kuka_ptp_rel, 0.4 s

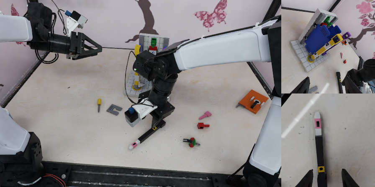R joints 52 102 70 -53 -12 -81, 180 -18 64, -11 20 -97, 73 69 6, 46. L joints 5 85 59 -24 64 4, 350 180 219, 36 -87 -35, -59 -50 64, 56. Camera -193 5 543, 72 2 -69, 5 -100 3

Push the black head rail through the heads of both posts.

R: PTP_REL {A1 -0.27, A2 -0.12, A3 -0.14, A4 0.19, A5 -0.07, A6 0.37}
R: GRIP(45.1)
L: PTP_REL {A1 2.64, A2 -10.89, A3 -15.09, A4 9.11, A5 -0.65, A6 16.34}
L: GRIP(59.8)
